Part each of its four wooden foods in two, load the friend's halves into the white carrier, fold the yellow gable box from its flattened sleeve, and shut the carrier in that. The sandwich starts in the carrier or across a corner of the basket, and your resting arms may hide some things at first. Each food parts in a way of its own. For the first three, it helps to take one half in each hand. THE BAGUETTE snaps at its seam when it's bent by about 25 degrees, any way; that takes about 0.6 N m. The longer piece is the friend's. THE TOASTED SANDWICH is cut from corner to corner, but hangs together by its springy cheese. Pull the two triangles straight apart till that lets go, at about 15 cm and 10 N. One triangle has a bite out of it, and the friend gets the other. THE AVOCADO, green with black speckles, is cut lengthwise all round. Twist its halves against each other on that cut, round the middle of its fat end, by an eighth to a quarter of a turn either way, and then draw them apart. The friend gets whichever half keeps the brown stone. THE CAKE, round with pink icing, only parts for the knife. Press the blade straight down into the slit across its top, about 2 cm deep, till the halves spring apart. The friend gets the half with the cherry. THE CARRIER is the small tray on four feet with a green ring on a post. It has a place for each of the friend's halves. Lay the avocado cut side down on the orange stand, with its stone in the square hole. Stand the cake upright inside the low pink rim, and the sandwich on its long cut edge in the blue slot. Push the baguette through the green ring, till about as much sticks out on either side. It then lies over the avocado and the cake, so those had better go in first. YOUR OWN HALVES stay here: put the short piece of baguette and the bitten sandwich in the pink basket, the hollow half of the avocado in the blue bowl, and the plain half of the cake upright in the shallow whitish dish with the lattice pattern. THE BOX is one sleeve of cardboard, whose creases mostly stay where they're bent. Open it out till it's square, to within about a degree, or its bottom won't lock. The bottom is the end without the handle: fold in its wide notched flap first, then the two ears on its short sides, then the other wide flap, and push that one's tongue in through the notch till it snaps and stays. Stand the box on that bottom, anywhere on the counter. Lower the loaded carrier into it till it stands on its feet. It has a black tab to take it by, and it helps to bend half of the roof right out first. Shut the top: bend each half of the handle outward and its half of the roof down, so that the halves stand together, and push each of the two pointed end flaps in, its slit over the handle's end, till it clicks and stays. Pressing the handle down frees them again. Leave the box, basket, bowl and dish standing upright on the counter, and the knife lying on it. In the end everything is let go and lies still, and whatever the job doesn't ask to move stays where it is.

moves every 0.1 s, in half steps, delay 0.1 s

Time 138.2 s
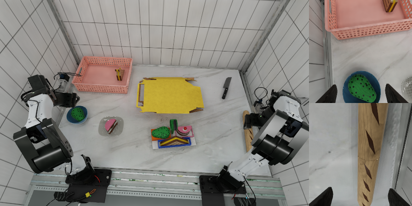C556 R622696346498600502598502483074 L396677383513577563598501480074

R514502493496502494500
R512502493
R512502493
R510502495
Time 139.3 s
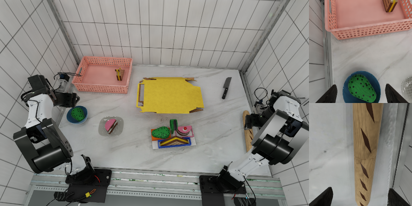C556 R623696346500600500598500482074 L396677383513577563598501480074

hold
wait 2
R504516500
R504532500
R504546500500502500500
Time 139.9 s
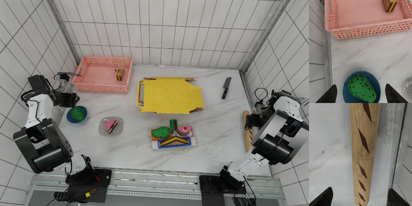C556 R624697345501600500598499482074 L396677383513577563598501480074

R502552500
R504534504
R506530508
R506526508
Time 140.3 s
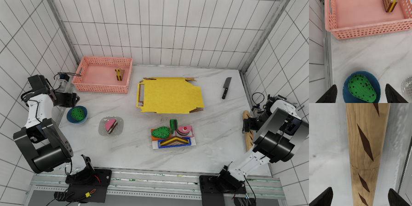C556 R623704345500600499598500481074 L396677383513577563598501480074

R504530506
R502524502
R502520504
R502516504
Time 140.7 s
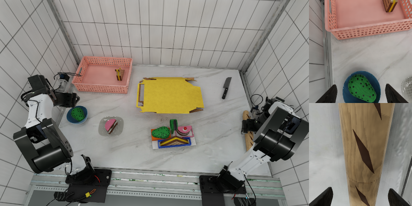C556 R624708345500600499598500481074 L396677383513577563598501480074

R502518502
R500522500
R500522500
R500518500
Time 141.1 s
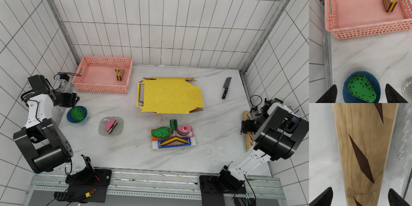C556 R624710345501600500598499481074 L396677383513577563598501480074

R502510502
R502506502
hold
hold
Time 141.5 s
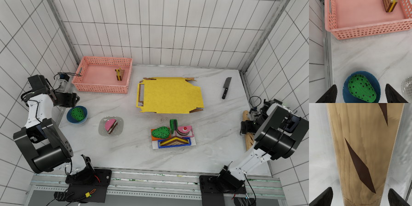C556 R624712346501600500598499481074 L396677383513577563598501480074

hold
R498502498
R498502498
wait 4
R498502498500500500460
R500502498500500500460
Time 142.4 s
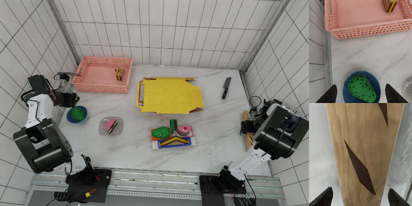C556 R624712345501600500598499481066 L396677383513577563598501480074

R492464502502500500460 L542480503496496474506
R485428509506500498461 L585462509491492450506
R459392523512494501461 L619442507484488431500
R440362540522490505461 L640430503479488419500
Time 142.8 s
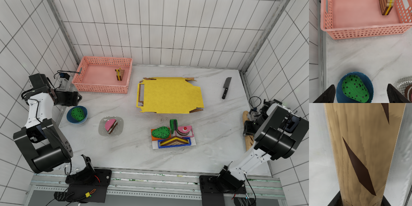C556 R623711344500600498598500480040 L402674383519576562598490482079

R425362579541474508490 L641432485467486414500
R412380602555462511490 L641436473459484412500
R398416600553456519490 L638434462451484415500
R391438593549452523490 L635434454445484417500
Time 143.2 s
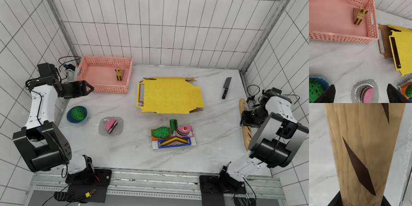C556 R613695354496599513600505492040 L422662384543571556588454490079

R387430593555448523490 L629430446439486422500
R386414597563444522490 L625426442433486424500
R379396593569442522490 L618424435430488428500
R373386590573438522490 L614424429424490431500
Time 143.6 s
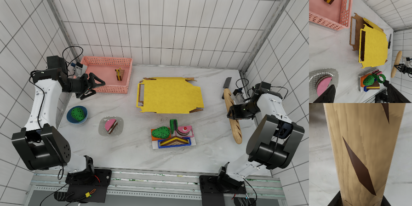C556 R597691365480594527597516516040 L440651378565564542567426509079

R371382582575436521490 L605422421420492435500
R370380578579434519490 L601420418416492439500
R372380572581434517490 L595420414413494445500
R374380566583432517490 L591420410411496449500
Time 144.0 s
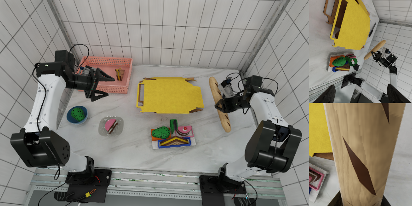C556 R579681374461582542587517547040 L456639369581554525544418536079

R375382560585432515490 L583430417415498457500
R379382555587432513490 L578442425422498463500
R383384547591434511490 L565466448442498473500
R384382543593434508490 L554480467463498482500
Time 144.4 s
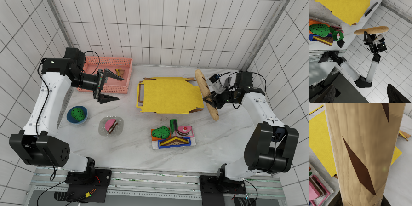C556 R562673382443566549569506573040 L469630359590544507529429564079

R388388539595436506490 L533488480479496489500
R390388535598436504490 L517492489488498493500
R394400529600438504490 L508492496492498494500
R397410524598440502490 L506496494494500494500
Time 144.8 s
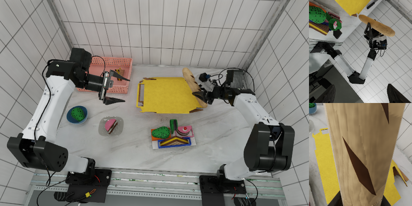C556 R547665387428548550547480586040 L474629357591540505525435571079

R399420518598444502490 L505496490496500496500
R399420512602446502490 L505498490496502496500
R390418497604446504490 L505496488
R383416485607446506490 L505496486
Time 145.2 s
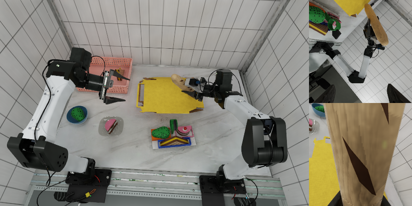C556 R533663389417532545526450583040 L474629357591540505524435572079

R372416466599450510490 L505496486
R367418450591456517490 L505496486
R364422436559470522490 L505496486
R368426434530484528490 L505496486
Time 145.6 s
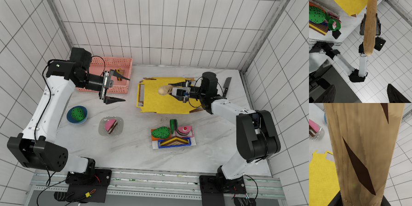C556 R513661384407517533510426567040 L474629357591540505524435572079

R386428441502498532490 L503496488
R405430452486508535490 L501498490
R436432470486514531490 L502500494
R457430481490514529490 L502502494
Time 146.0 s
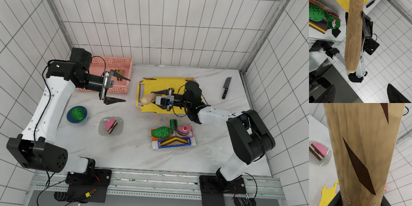C556 R494661372404511526512432572040 L475628356592539504524435572079

R480426493502512526490 L500502496
R494424500511508521490 L500500496
R500422502517506519490
R500422500521504519490
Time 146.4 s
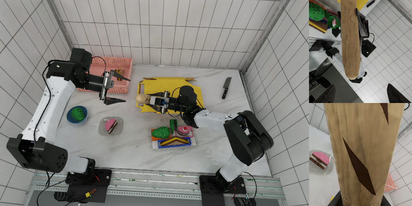C556 R490662371405510530518441579040 L475629356592539504524435572079

R498422496523502517490
R500422496523500517490
R498424494523498517490
R498424494523498517490
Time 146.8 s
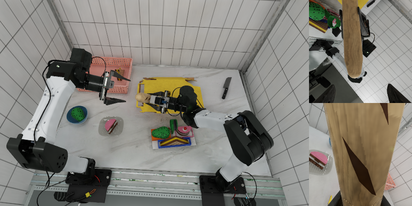C556 R490662372406510532520442579040 L475629356592539504524436573079

R498424494525498517490
R498424492525498517490
R498424492525498517490
R498424492525498517490
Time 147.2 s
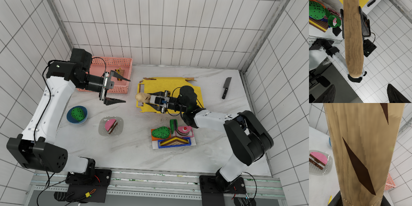C556 R490662372406510532520442579040 L475629355592539503524436573079

R498426494523498515490
R498424494523498515490
R498426494523498515490
R498426492523498515490
R498426492523498515490
R498426492523498515490
R498426494523498515490
R498424494523498515490
R498426494523498515490
R498428494523498515490
R498428494523498515490
R498428494523498515490
R498428494523498515490
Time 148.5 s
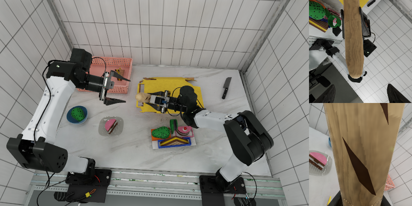C556 R490661372406509532521441578040 L475629355592539503524436573079

R498430494521498515490
R498430494521498515490
R498432494521498513490
R498432494521498513490
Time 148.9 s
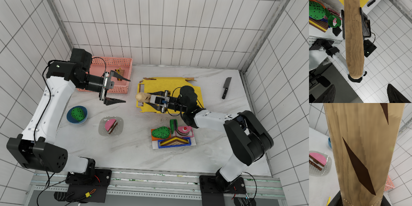C556 R490661372406509532521441578040 L475629355592539503524436573079

R498432494521498513490
R498432494521498513490 L514508503
R498432494521498513490 L528516504
R498432494521498513490 L540522506
R498436494521498513490 L545528509
R498448496517498511490 L529522516500494502500
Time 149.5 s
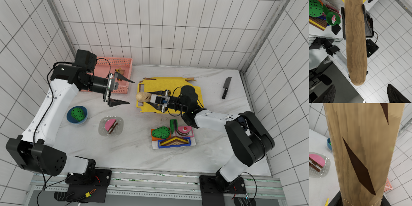C556 R490658371405506532522439576040 L479630354593537500526435572079

R496466498510498507490 L525520519500492504500
R496482500506498504490 L523518521502490504500
R496486500 L527520514502492504500
R496486500 L517518513500492504500
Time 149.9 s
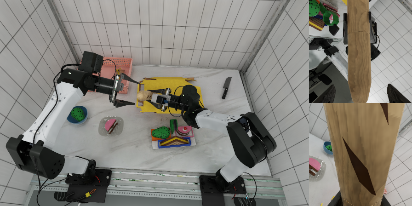C556 R490654371405502532523436573040 L484632355593537500526435572079

R496486500 L513516515500492504500
R496486500 L513516515500492504500
R496486500 L517520513500492504500
R496486500 L517520513500492504500
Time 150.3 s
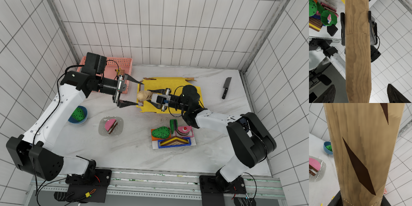C556 R490654371405502532523436573040 L487633355593537500525435572079

R496486500 L517518513502492504500
R496490500 L513514513502492504500
R498494500 L507512512502492504500
L501512512502492504500
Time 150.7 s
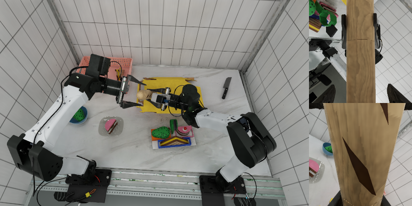C556 R490653371405501531524435572040 L489634355593537500525436572079

L499512510500492504500
L499512510500494504500
L498512508500494504500
L498512508500494504500
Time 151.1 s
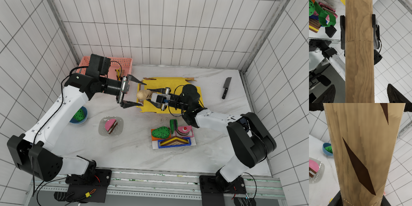C556 R490652371405500531524435572040 L490634355593537501525435572080

L498512508500494504500
L498512508500494504500
L498512508500494504500
L498512508500494504500
L500510508500494504500
L500508506
L500504504
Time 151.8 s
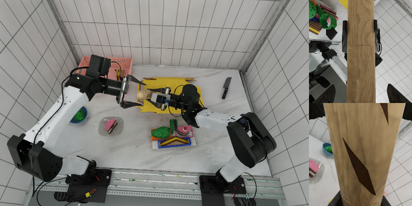C556 R490652371405500531524435572040 L489635356592538503524436573080

hold
hold
hold
L500500500500500500460
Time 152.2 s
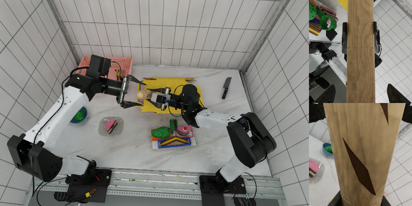C556 R490652371405500531524435572040 L489635357592539504524436573080

L500500500500500500460
L500500500500500500460
L500500500502500500460
R500504498 L502500500502500500461
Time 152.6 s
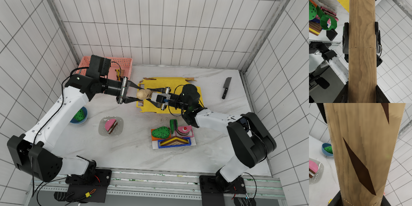C556 R490652371405500532524435572040 L489635356592539504524436573040

L500500500502500500461
L502500502500500500461
R500502500508500498490 L502496506490500503490
R500500502516500493490 L505492510480500507490
R502500502523500491490 L505488514471500510490
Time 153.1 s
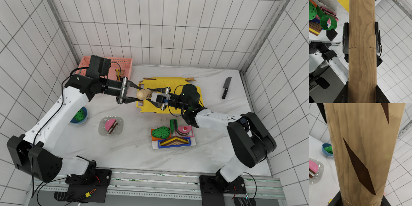C556 R490652371405500532524435572040 L489635356592539503524436573040

R502500502531500488490 L507488518463500512490
R500504498537498484490 L505494516457500513490
R498506494541498483490 L505498514455500513490
R494504492541496483490 L503500514455500513490
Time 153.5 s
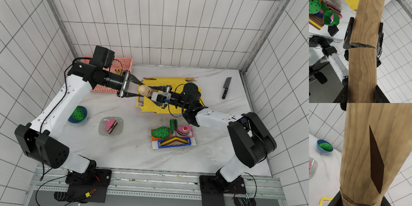C556 R491651374406499534524428565040 L491632359590544497528448581040

R493500490539494484490 L505502512457500513490
R493500488527494488490 L503506510468500508490
R491500489517492491490 L500508506480500505490
R496506500512492495490 L498494498488500503490
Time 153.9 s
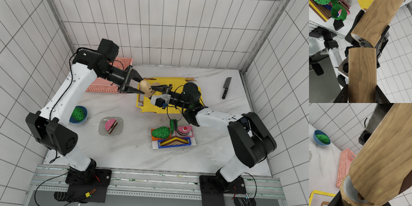C556 R491651374406500535520417553040 L491631360587548489530464588040

R501512512508492498490 L498478496490500501490
R506520526506494498490 L498468494492500500490
R508536536 L495462490492500500490
R532530566476514499490 L478494533511500509490
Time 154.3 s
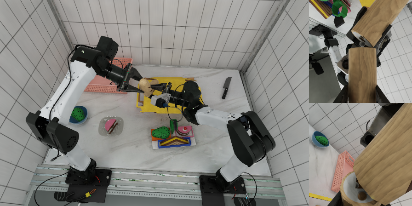C556 R491649374405497531518414548040 L491628360587548489530465589040

R554512591454530503490 L462528574527498518490
R572488604436542508490 L445562610540500528490
R585480611425550511490 L433578620546504535490
R598484598419554515490 L425576615548510537490
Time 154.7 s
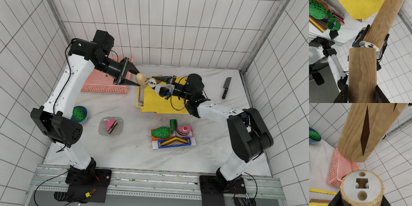C556 R497645386409498541527422556040 L486630371583556498531456584040

R606484588415554519490 L418570607550514539490
R613488573415556523490 L408570600549518543490
R618492567417558525490 L404572594547522545490
R623498553418560529490 L397576588541526548490
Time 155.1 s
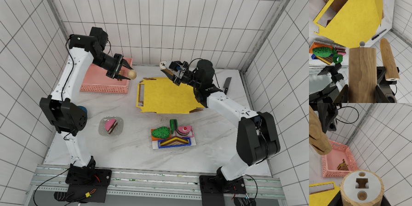C556 R512635400421505562550446568040 L473641389571569511543444571040

R625500543420560531490 L393578583537528548490
R622506529422560533490 L386578577533530550490
R617510519422560533490 L384580573531532550490
R607524506422560533490 L382580571529534552490
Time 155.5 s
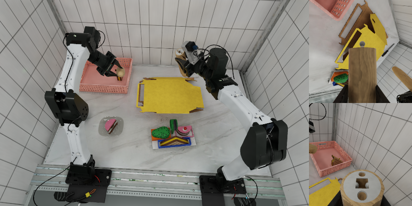C556 R529628407439515578574476563040 L457652403556581519562444554040

R600534496420560535490 L384582571527536552490
R587550483420560533490 L386582575527540554490
R581562475418560531490 L389584581527542554490
R566576464415560527490 L395584593529542556490
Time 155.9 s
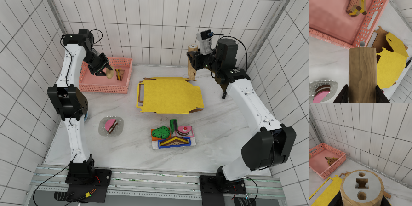C556 R541625407457531585590506544040 L440664414538589523581455537040

R558586458413560523490 L402584602531542556490
R543610451409560518490 L421582617538542558490
R533634446403558512490 L438578630543540555490
R524652430398558506490 L452578637545538555490
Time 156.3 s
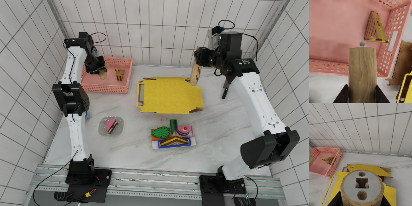C556 R548626403472551581595528515040 L428677427520593531595474515040

R525654418398558500490 L460586641545534553490
R538646406404562496490 L471602610535524542490
R550636397407566494490 L483610577524518531490
R562628394411570493490 L489590547515512519490
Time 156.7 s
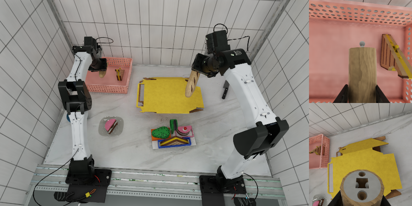C556 R548639395485578561593532481040 L423690443507589545600493498040

R568620396415574493490 L490560539515508511490
R574616397422576495490 L490540535516504507490
R578614399426578495490 L494540528512502505490
R584610399430582496490 L493542520508502506490
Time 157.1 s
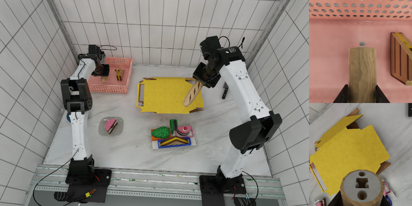C556 R553651384498593537580524445040 L422701445505588548600498495040

R586616399430584498490 L493534520508502506490
R580616395430584500490 L495538518506502504490
R572610393432582502490 L495544514
R557608386432582502490 L497538512
